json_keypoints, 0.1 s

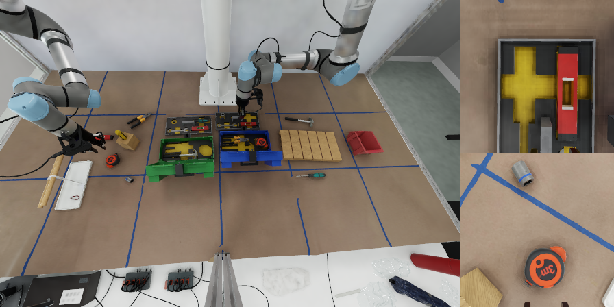R 491 -584 107, 0 0 -100, 51 -86 0, 34. L 269 128 72, 0 1 -100, 100 0 0, 34. Camera 856 -3 807, -42 7 -91, 6 100 5
{"right": {"points": [491.5, -583.7, 227.0, 477.2, -560.9, 107.0, 504.9, -607.3, 107.0]}, "left": {"points": [269.5, 126.9, 192.4, 296.0, 127.8, 72.3, 242.2, 127.6, 72.5]}}

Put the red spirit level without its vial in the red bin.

{"right": {"points": [491.5, -583.7, 227.0, 477.3, -561.0, 107.0, 504.9, -607.2, 107.1]}, "left": {"points": [290.5, 163.0, 188.4, 317.3, 163.7, 68.4, 263.2, 163.4, 68.5]}}
